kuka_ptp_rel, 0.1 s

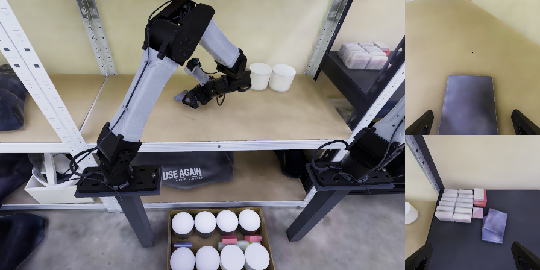R joints -64 90 95 -61 -49 -49, 274 -580 792, 84 0 -55, 1 -100 1, 95. L joints -48 132 89 -60 -53 -107, 354 118 503, 51 63 -59, 79 -62 2, 94. Camera -316 121 974, 70 -5 -72, -4 -100 2

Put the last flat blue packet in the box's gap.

L: PTP_REL {A1 0.05, A2 0.12, A3 -0.11, A4 0.33, A5 -0.02, A6 0.11}
L: GRIP(94.3)
